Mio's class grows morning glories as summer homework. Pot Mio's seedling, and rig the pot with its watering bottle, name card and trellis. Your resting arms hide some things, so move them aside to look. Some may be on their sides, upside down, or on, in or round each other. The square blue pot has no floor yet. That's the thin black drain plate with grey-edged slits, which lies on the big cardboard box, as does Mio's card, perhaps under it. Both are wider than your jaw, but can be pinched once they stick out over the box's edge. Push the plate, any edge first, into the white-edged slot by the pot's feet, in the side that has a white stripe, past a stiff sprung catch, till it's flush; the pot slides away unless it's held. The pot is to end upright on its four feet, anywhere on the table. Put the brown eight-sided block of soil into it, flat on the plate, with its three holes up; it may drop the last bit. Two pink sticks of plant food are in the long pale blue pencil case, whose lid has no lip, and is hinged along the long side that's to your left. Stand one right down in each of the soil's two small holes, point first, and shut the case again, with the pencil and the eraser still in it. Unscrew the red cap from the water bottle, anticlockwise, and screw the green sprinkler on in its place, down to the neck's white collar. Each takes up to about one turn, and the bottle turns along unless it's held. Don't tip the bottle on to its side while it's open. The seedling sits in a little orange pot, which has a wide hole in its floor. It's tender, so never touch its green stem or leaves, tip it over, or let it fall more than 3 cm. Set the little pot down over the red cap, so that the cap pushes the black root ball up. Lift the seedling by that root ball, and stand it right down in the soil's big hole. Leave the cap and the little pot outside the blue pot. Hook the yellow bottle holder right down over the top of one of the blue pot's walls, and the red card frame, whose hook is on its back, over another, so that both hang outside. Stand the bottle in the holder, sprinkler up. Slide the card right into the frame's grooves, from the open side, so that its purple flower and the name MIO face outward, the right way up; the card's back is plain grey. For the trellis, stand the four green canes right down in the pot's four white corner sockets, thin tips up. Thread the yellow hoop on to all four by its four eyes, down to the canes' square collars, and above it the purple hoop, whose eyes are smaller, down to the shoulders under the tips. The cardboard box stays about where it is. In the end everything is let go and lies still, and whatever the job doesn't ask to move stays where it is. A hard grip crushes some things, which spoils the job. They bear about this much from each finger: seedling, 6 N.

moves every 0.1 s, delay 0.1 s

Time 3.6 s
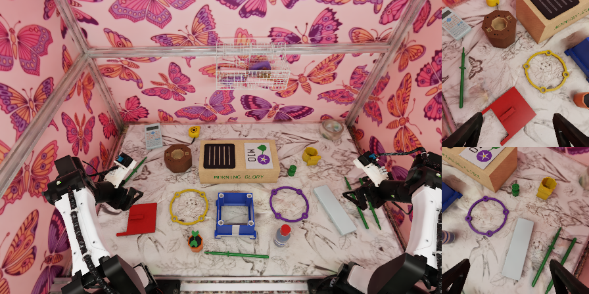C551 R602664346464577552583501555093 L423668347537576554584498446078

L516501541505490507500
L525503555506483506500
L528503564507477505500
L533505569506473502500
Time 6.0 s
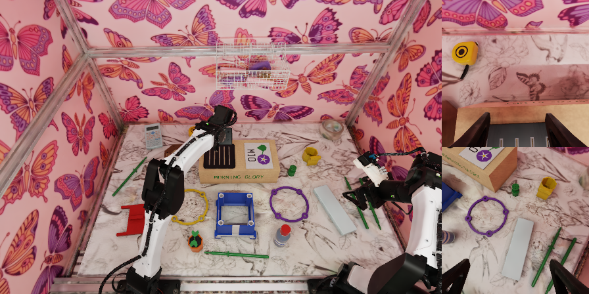C551 R602665346464577552583501555093 L492688418505576565600496497062

L498499503503497502500
L498499503502498501500
L499501502
L500501501
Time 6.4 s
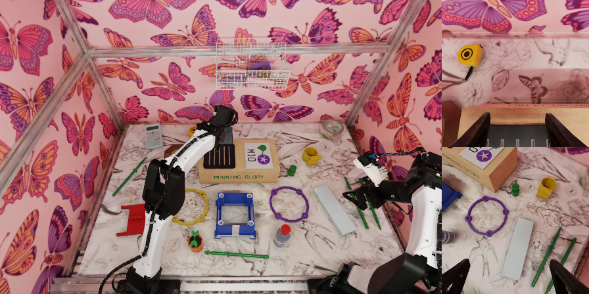C551 R602665346464577552583501555093 L491687419502574567600498500062

hold
hold
hold
hold
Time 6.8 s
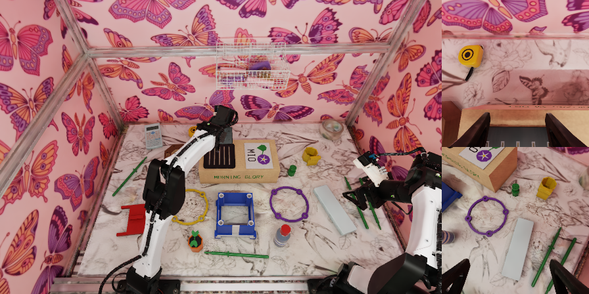C551 R602665346464577552583501555093 L491687419501574567600498500062

L501504501
L502508502501500499500
L502514502
L502521501
L501521498
L501518496
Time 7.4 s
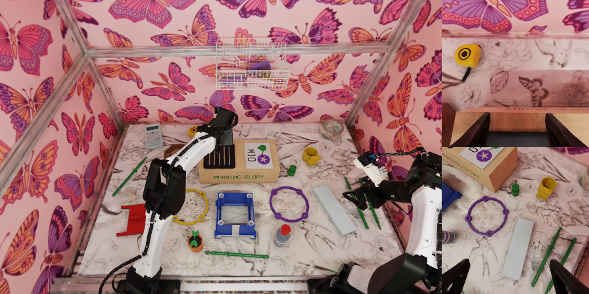C551 R602665346464577552583501555093 L492690420502573568600497501062

L500512493
L500506490
L499502485
L498503480
